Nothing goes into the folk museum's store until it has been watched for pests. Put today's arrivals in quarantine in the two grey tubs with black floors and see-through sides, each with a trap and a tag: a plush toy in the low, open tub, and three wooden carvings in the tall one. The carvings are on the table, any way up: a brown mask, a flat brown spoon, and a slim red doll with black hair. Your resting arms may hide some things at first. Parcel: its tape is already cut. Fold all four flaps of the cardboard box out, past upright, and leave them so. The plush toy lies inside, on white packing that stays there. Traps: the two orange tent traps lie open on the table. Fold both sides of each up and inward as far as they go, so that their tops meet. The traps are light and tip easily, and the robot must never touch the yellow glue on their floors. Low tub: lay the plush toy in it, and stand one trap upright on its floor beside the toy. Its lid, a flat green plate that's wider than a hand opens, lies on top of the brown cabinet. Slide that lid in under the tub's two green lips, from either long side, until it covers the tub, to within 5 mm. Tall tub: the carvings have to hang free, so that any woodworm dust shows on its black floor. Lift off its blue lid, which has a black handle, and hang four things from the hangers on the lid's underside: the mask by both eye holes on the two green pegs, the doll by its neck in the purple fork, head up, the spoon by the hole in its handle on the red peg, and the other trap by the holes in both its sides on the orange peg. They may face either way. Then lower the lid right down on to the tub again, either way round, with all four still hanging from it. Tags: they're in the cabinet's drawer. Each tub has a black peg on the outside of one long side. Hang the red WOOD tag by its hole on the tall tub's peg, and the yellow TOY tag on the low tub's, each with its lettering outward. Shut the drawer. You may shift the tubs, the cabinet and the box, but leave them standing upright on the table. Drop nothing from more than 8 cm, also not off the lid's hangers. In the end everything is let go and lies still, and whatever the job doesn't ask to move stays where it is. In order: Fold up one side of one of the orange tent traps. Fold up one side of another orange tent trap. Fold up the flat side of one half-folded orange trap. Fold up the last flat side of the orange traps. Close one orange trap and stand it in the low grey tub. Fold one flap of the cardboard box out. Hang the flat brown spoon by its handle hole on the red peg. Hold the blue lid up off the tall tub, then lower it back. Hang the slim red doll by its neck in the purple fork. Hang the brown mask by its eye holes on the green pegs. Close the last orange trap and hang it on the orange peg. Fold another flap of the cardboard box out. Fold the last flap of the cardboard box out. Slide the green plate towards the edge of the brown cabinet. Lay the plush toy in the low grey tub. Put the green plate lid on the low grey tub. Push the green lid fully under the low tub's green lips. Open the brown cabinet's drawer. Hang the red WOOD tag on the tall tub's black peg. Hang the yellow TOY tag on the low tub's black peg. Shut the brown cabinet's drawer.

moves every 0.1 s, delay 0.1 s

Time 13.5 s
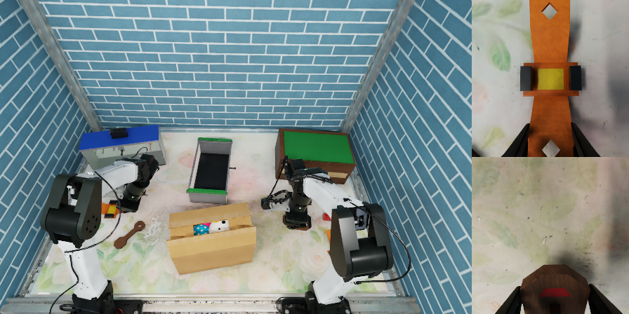C549 R554706354498600500506500600061 L404710367448586499498500600039

R493506484500475498490 L501501498
R494510489500481498490 L501501498
R498509496502488498490 L501501498
R500508502503493498490 L501501498
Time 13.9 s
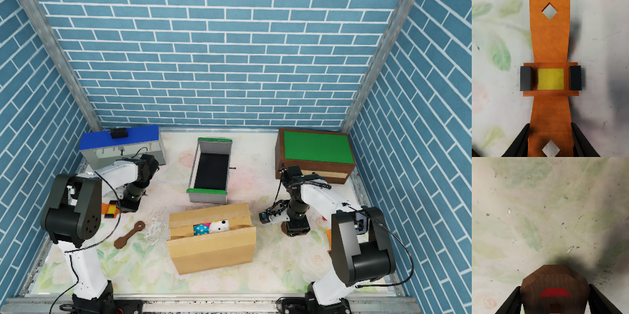C549 R552709348499600497486503599061 L404710367448586499498500600039

R500508504503496498490
R501508504502497498490
R501509503502498498490
R502507502501498498490
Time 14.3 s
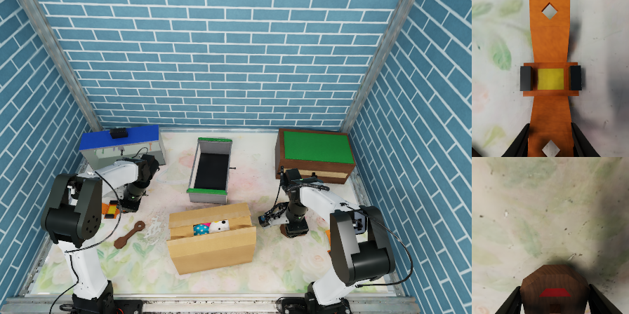C549 R551712349499600499484501599061 L404710367448586499498500600039

R502507501501498498490
R501507502501498498490
R502508501
R502506501
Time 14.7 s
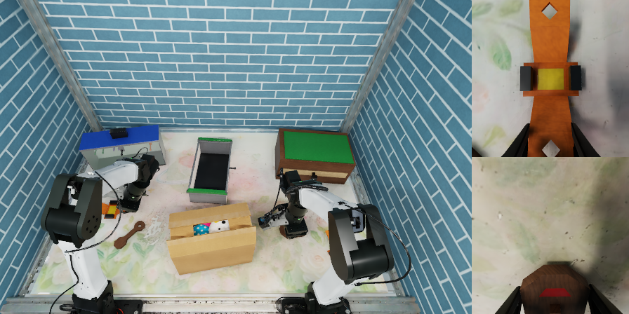C549 R551714349498600499484500599061 L404710367448586499498500600039

R502503501
R501500502
R502500501
hold
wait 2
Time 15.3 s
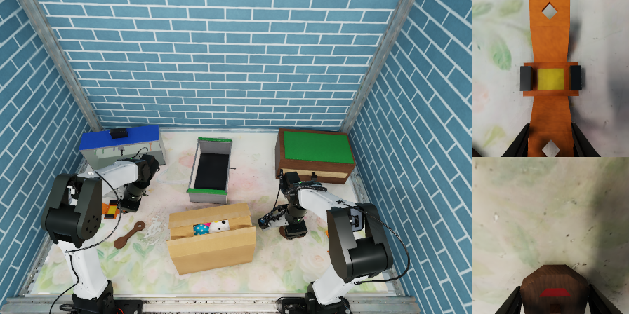C549 R552715349499600500483500599061 L404710367448586499498500600039

hold
hold
hold
hold
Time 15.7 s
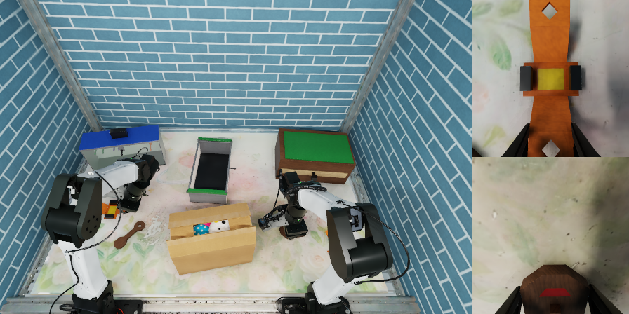C549 R552715349500600500482500598061 L404710367448586499498500600039

hold
hold
R499500500500500500526 L497499499500500492490
R499500500500500500526 L495497499500500484490
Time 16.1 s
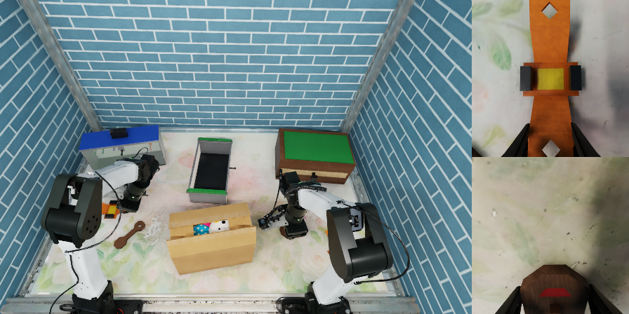C549 R552715349500600500482500598063 L404710367448586499498500600039

R500500500500500500523 L495495500500501476490
L494494500500501471490
R500487500 L497495501501502469490
R500474499 L501495502502504468490
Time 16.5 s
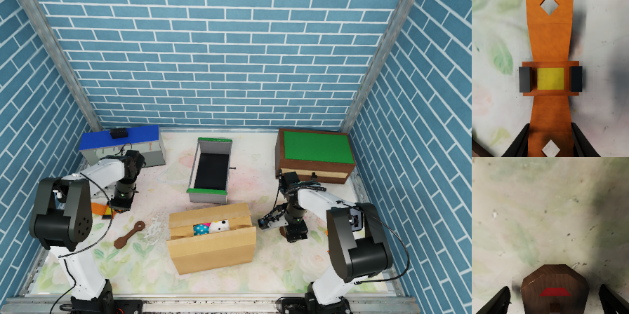C549 R552715349501600500482500598086 L401709366469595497495501600039

R505463500499506499500 L502495503502504468490
R510455501500511499500 L501495503502504468490
R518465498498518498500 L501496503502505469490
R525478493496523496500 L501497503502505471490
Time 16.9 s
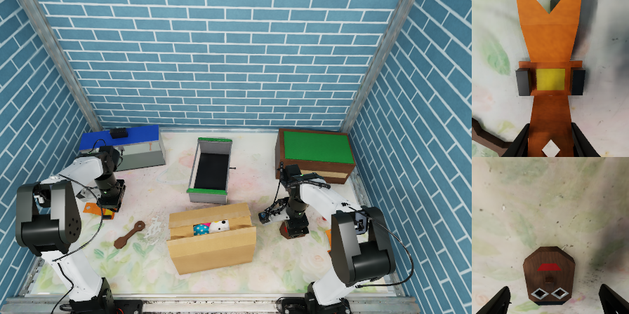C549 R553705351501600501487499599086 L399707366498600499495501600039

R529488490495527495500 L501497503502505473490
R529490491496528495500 L502498503501505476490
R529488494497528495482 L502499503502505477490
R528487496498528494482 L501499503502504478490
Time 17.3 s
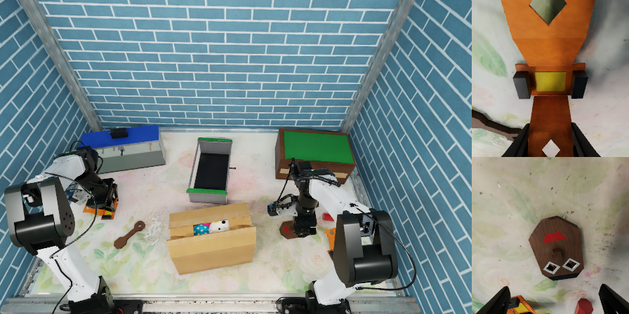C549 R562703349505600495513505599078 L397707366522597499496502600039

R526487496499528495490 L499500503502504479490
R524489496499529495500 L500500502502504479490
R523490496499529495500 L501500502502504485490
R522489498499529495500 L503500502502503491490
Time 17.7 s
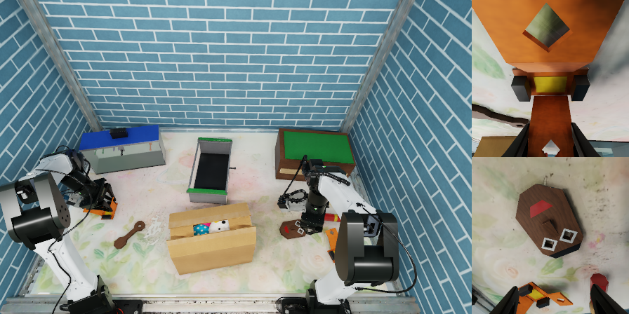C549 R569701348508599492535504593068 L395706366540592499496502600039

R522488498499529496500 L504501502502503496490
R524488497499530496500 L502501502501502499490
R526488493499530495500 L500501503
R527488491499529495500 L499501503
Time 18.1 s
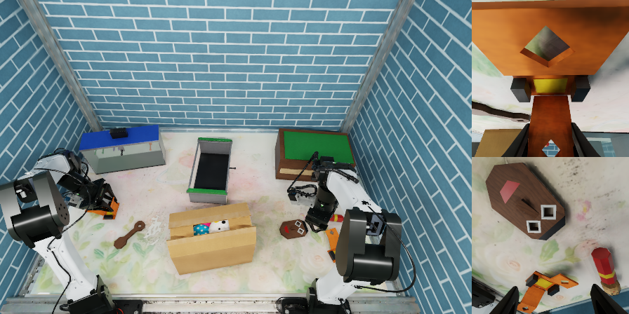C549 R575698348509599490559502580068 L396706366545589500497502600039

R526488489498528494500 L499501503
R524489489498526495500 L498501503
R518491490498521496500 L498501503
R516494490498520497500 L498501503
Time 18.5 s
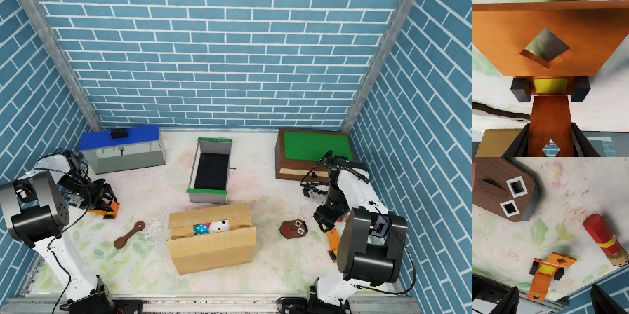C549 R584695346511598486579500561068 L397706366546589499498502600039

R513496491497518497500 L498501502
R512497493497518497500 L498501503
R509497495498514498500 L498501503
R507500496498514499500 L498501502
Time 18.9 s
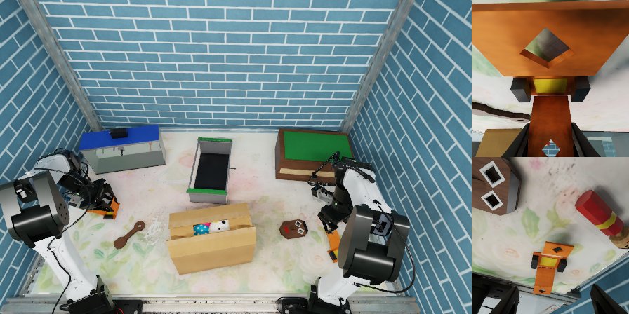C549 R587696344511598481588500548068 L397706366546589499498502600039

R505502496498515499500 L498501502
R504504497498516500500 L498501502
R503504498498516500500 L498501502
R502501499499512500500 L498500502
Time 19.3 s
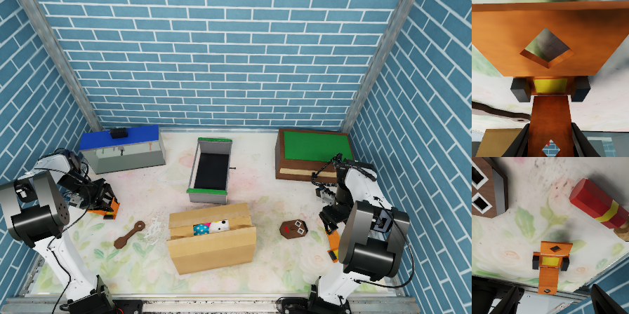C549 R588698343509597478593500538068 L397706366546589499498502600039

R501499500500508500500 L498500502
R500497500501506500500 L498501502
R500497500501504501500 L498501502
R500497500501504501500 L499500502
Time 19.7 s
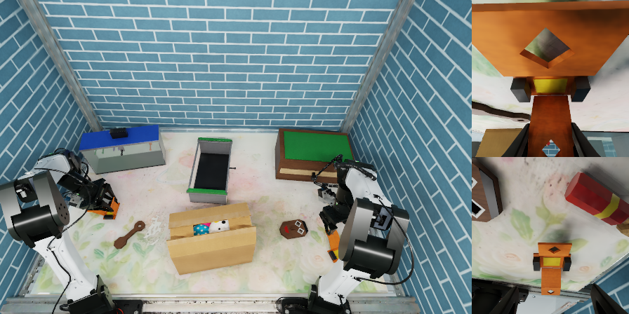C549 R589698343509597476594500534068 L397706366546589499498502600039

R500497500501503501500 L499500503
R500497501501503501500 L499500503
R499497501 L499500502
R499498500 L498500502
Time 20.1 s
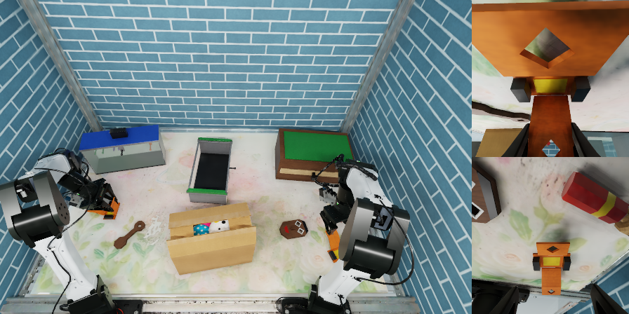C549 R589698343508597477595500531068 L397706366546589499498502600039

L498500502
L498500502
L499500502
L499500502
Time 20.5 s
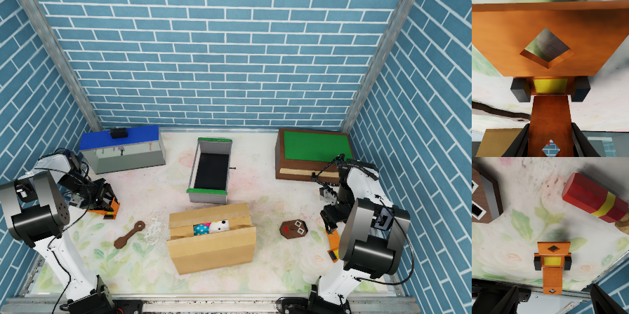C549 R589698343507597477595500530068 L397706366546589499499502600039

L499500502
L499500502
L499500502
L499500502
R500511500 L499500502501500500530
R501523500 L498500502501500500530
R501531499 L498500502501500500527
R502533499 L499496501
R503532501 L494480501
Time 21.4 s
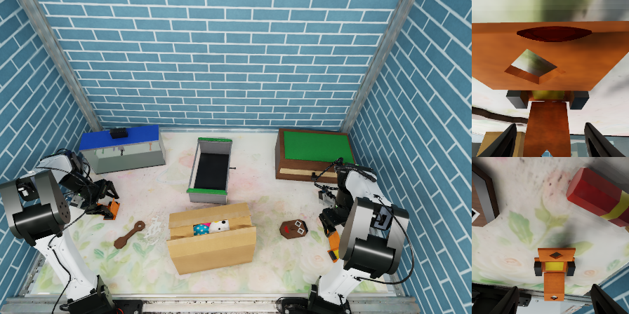C549 R588703341506597476595501530068 L396708367545589498499503600068

R503531502 L490466500
R502523502 L480457499502500502500
R502515503 L474457495501499503500
R502509503 L475464490499499503500
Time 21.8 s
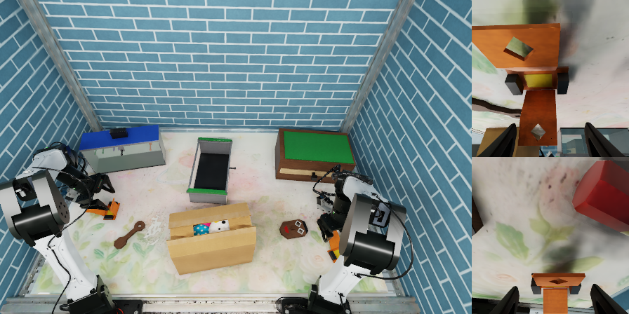C549 R589709341507597476596501530068 L393701369543590501499499600068

R501507502 L477478488497500504500
R501507500 L480490488497501505500
R500506499 L481499489497501505500
R500506499 L482502491498501505500
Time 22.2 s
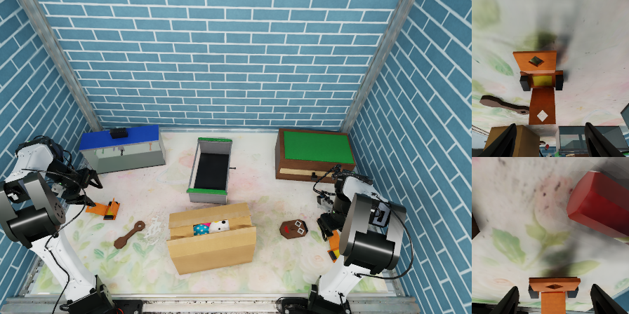C549 R589710342507597478596500529068 L385695368538593501499499600068

R500504499 L482503494498500504500
L485502496499500503500
L486502497499500503500
L487501498500500503500
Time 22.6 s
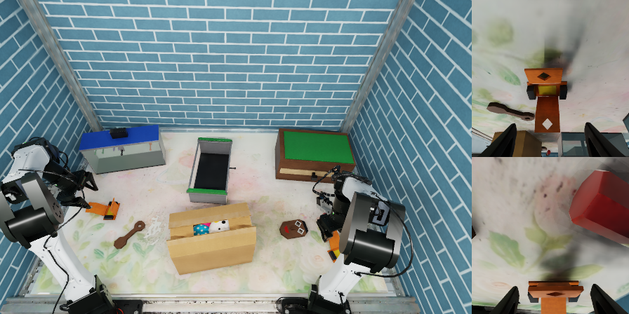C549 R589711342507597477595500530068 L381697367535594500499500600068

L486501499500500503500
L486501500500500503500
L488501500
L491500499
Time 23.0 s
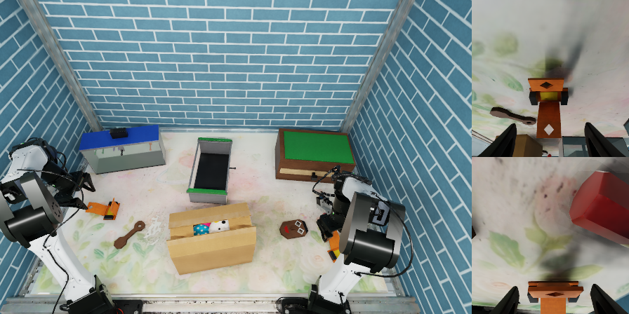C549 R589711342507597477595500530068 L378697367533595499500501600068

L494499499
L495498500
L495498500
L495498500
L496499499
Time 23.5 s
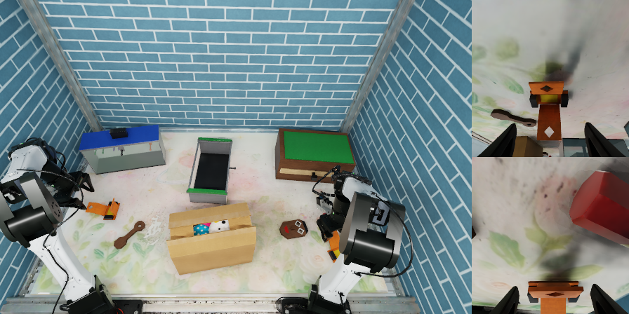C549 R589711342507597477595500530068 L377697367532595499500501600068

L497499499
hold
hold
hold
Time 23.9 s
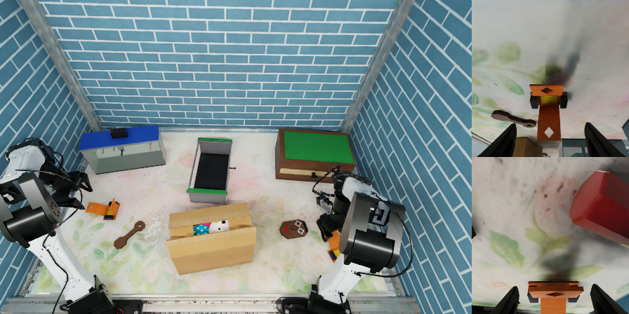C549 R589711342507597477595500530068 L376697367532595500500500600068

hold
hold
R500500499499499500460 L504511498
R500500499499499500460 L506519497500499500500
R500500499500499500460 L507522496
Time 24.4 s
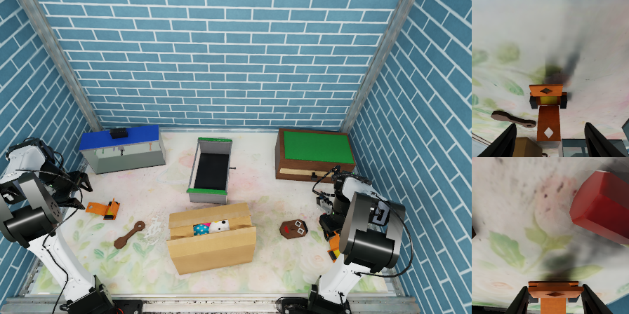C549 R589711342507597477595500530039 L377699366532595499500501600068

R500500499500500500462 L506520498
R500500500500500500462 L504515503503499502500
R500500500500500500462 L504513504503499502500
R500500500 L504509503502499502500
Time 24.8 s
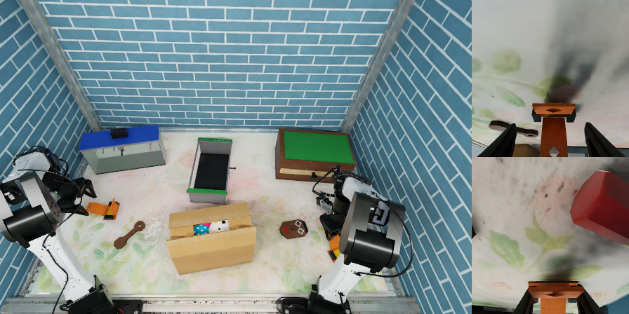C549 R589711342507597477595500531039 L378705365532595498500502600068

L504507503
L505507502
L506508501
L506509501
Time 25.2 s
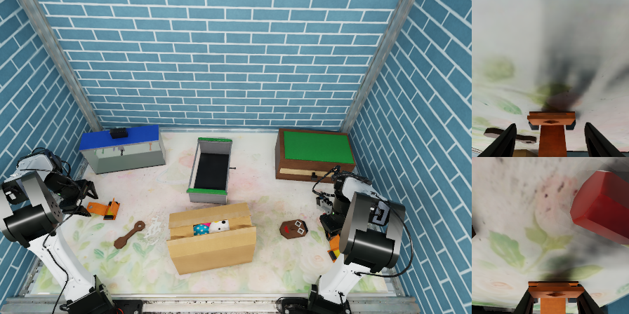C549 R589711342507597477595500531039 L378708365532595499500501600068

L505509501
L505507501
L505505500
L505503500
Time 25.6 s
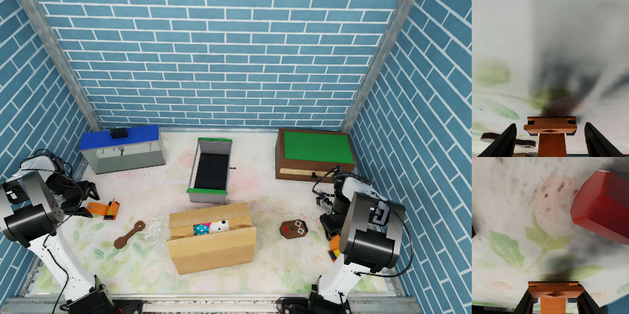C549 R589711342507597477595500531039 L378710366531595500500500600068

L505503499
L505503499
L505503499
L504501499
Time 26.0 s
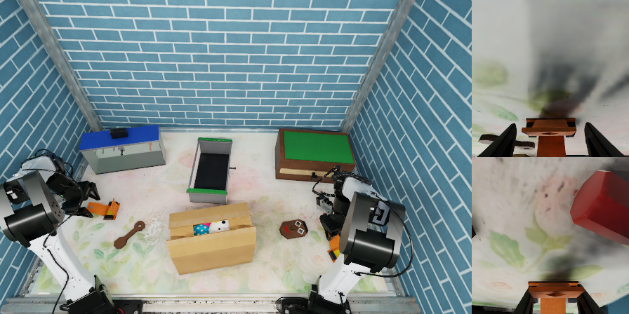C549 R589711342507597477595500531039 L379711366531595500499500600068

hold
hold
L500498500
L500498500
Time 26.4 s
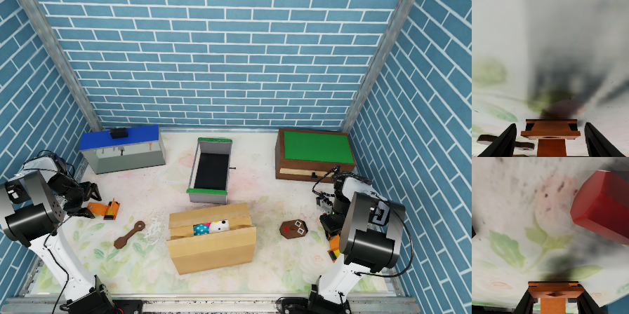C549 R589711342507597477595500531039 L380711366531595500499501600068

L500498500
L500497500
L500497500
L500497500
L499497501
L500497500
L500498500
hold
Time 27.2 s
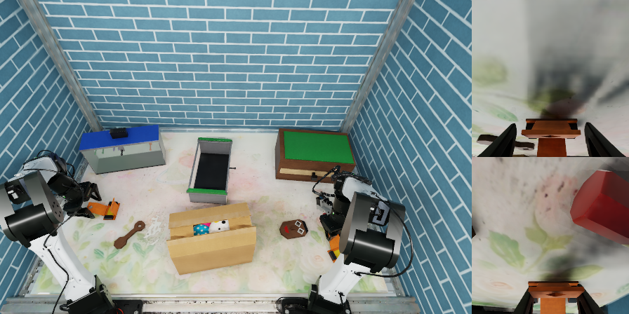C549 R589711342507597477595500531039 L380711366531595500498500600068

hold
hold
hold
R500486500 L500501500500500499460
R499472500 L500501500500500499460
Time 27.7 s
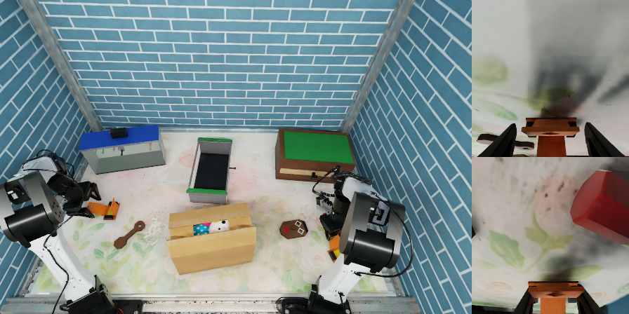C549 R589711341507597477595501531039 L380710366531595500498500600049

R494462510499496497490 L500501500500500499460
R489457521499492495490 L500501500500500499462
R487464521499491495490 L500500500500500499462
R482472519497489495490 L500501500500500499462
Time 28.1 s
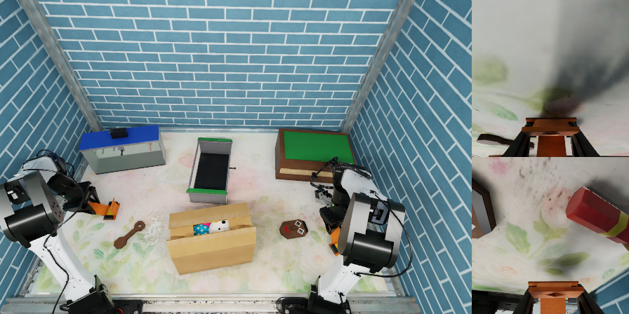C549 R587702346511597478593498536039 L380710366531595500499500600039

R480479518496488494490
R481483518496488494490
R478482521500485495490
R477482521502483496490
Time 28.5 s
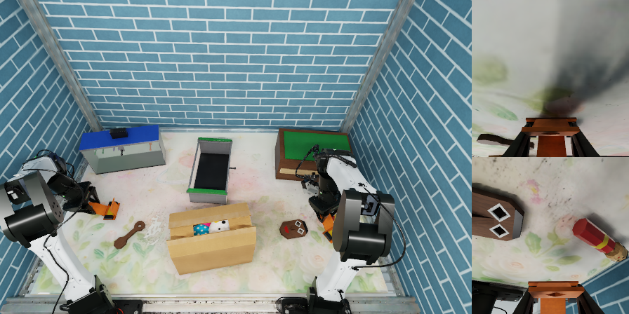C549 R579696354519596478586495551039 L380710366531595500499500600039

R472487525501481495490
R468493528501480495490
R474498524500483495490
R475502523499485495490
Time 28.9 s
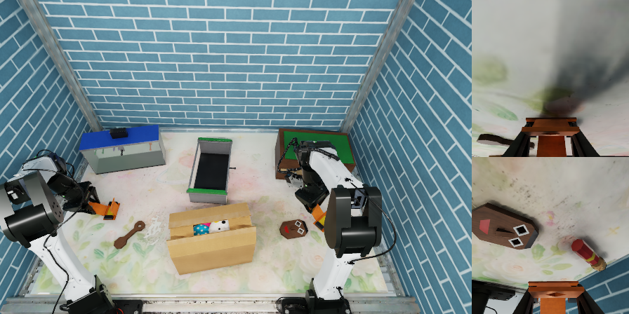C549 R568694361526595483573492567039 L380710366531595500499500600039

R475503526498485495490
R473504528498485495490
R474507528498482499490
R477508526497480503490
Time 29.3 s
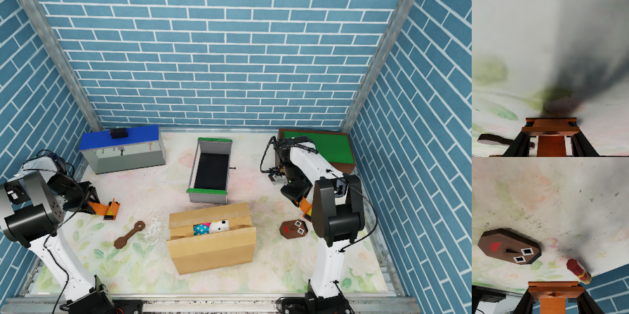C549 R561697368531594485563491577039 L380710365531595500499500600039

R485507526497478507490
R488507527498477510490
R483510524499476511490
R478512523501476511490
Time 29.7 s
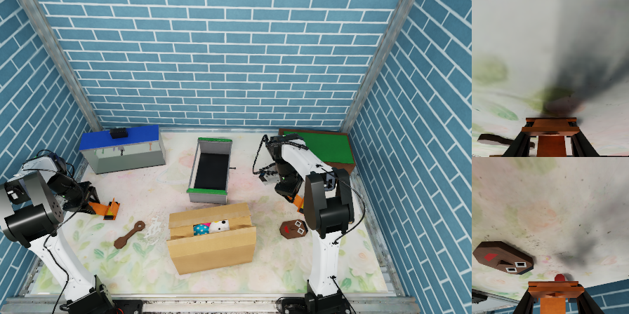C549 R556700374530595487545498590039 L380710365531595500499500600039

R478511520502480510490
R481513517502485508490
R483514513502489506490
R486515510502493504490
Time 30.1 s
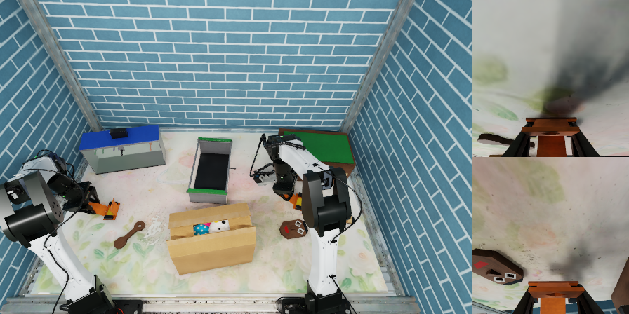C549 R553703377526596491532501595039 L380710366531595500499500600039

R488515508502495503490
R489513506502496503490
R491509506502497503490
R492509505501497503490
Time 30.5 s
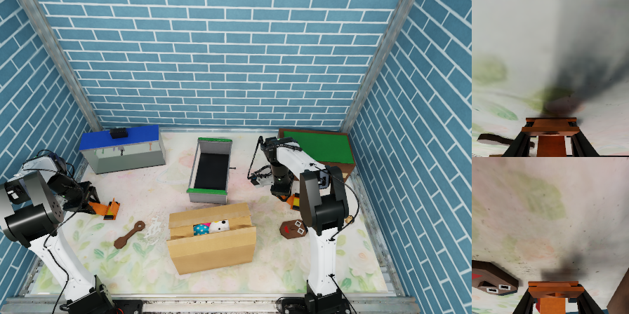C549 R551707378525597492528500596039 L380710366531595500499500600039

R493510505501498503490
R493512504501498502490
R494511503
R494507504
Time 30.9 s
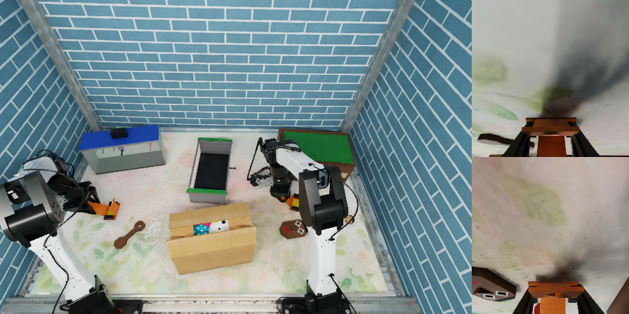C549 R551709379525597493527500596039 L380710366531595500499500600039

R494504504
R494503504
R494503504
R494503503
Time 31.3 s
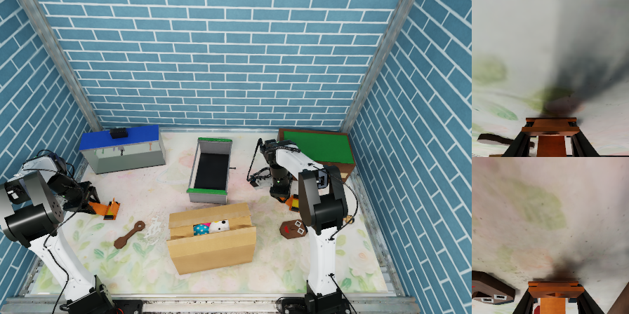C549 R550710379524597494527500596039 L380710366531595500499500600039

R495503502
R496502502
R498501501
hold
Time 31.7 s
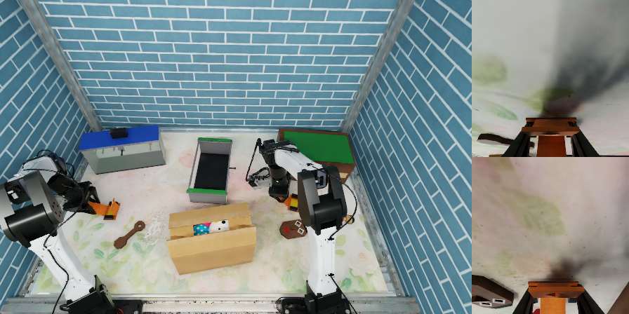C549 R549711380523597494526500597039 L380710366531595500499500600039

hold
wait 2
R503498500502500508490 L501499500499500509490
R505497500504501516490 L502497500499500518490
R506494499506501523490 L503495500499499525490
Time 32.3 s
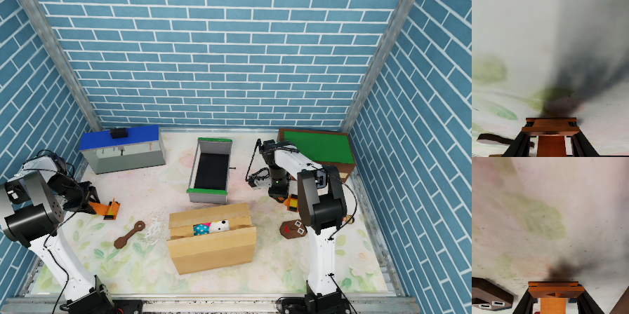C549 R549711380521598495525500597039 L380710366530595500499500600039

R506494500507501527490 L503495500499499530490
R504494501508500528490 L499495499499497532490
R501494502508499529490 L496495497500496533490
R501494501509498529490 L495495497500496533490
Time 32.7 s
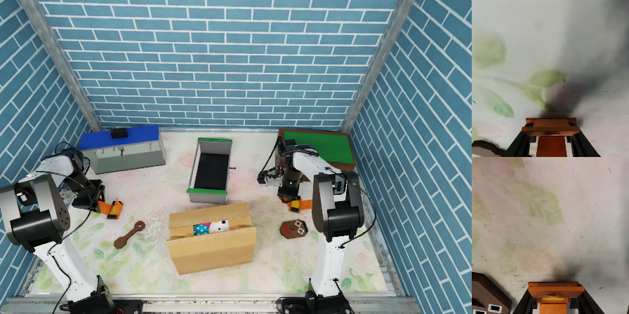C549 R552709379493600501527501596039 L384709367502600499502501600039

R501494501509498529490 L496496497501496533490
R501495500509498528490 L496497497501495532490
R501496501508498527490 L496497497501495532490
R501496500507499525490 L496498497501495529490
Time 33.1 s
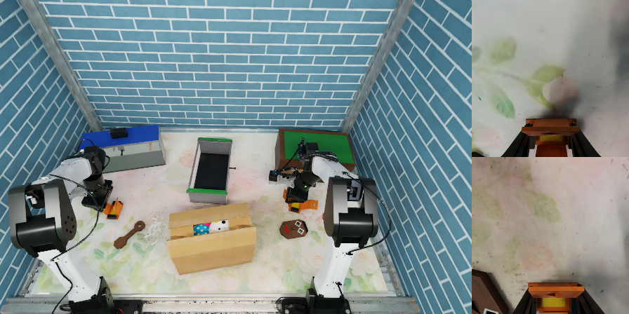C549 R554708378469595507526501596039 L386707367477597499502502600039

R500497500507499523490 L495499497501496527490
R500498500507499522490 L495499496502496525490
R500498500507499521490 L495500497502496525490
R500498500507499522490 L495500497502496525490
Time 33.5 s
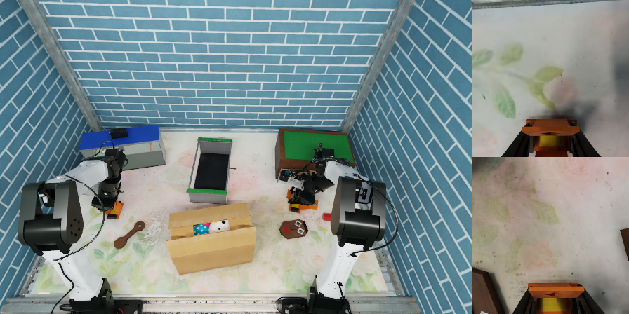C549 R555707378449585512526501597039 L388707367455589499501502600039

R500498500507499522490 L495500497501496525490
R499498501505499517490 L494500496501497519490
R497499501504499511490 L493500495501497513490
R496499501502499506490 L493501494500498508490
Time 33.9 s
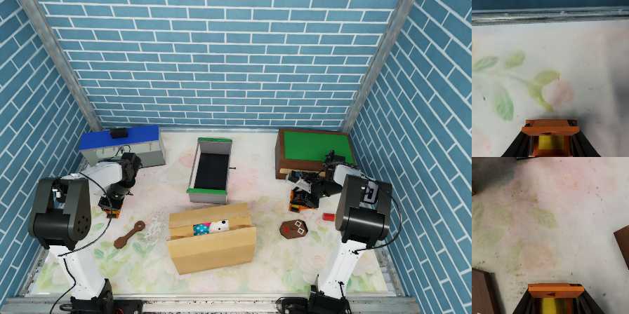C549 R557707378435574516526501597039 L389707367439579499500501600039

R497499501501500504490 L493501494500498506490
R498499501501500503490 L494501494499498505490
R498499501 L494500494499499504490
R499499501 L496500495499499503490
